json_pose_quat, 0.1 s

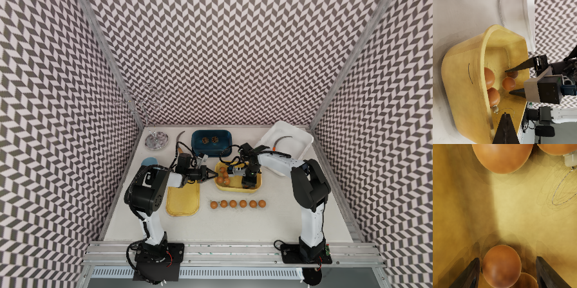R 312 -82 33, -9 15 -98, 98 -17 -12, 55. L 336 74 76, 16 -93 -31, -17 -34 92, 0. Camera -111 64 882, 63 1 -78, 1 -100 0
{"right": {"position": [0.312, -0.082, 0.033], "rotation": [0.086, -0.764, -0.639, -0.012], "gripper": 0.055}, "left": {"position": [0.336, 0.074, 0.076], "rotation": [0.574, 0.811, -0.023, 0.117], "gripper": 0.000}}

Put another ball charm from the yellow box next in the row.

{"right": {"position": [0.305, -0.080, 0.030], "rotation": [0.095, -0.759, -0.644, -0.006], "gripper": 0.053}, "left": {"position": [0.333, 0.077, 0.067], "rotation": [0.563, 0.820, -0.010, 0.105]}}
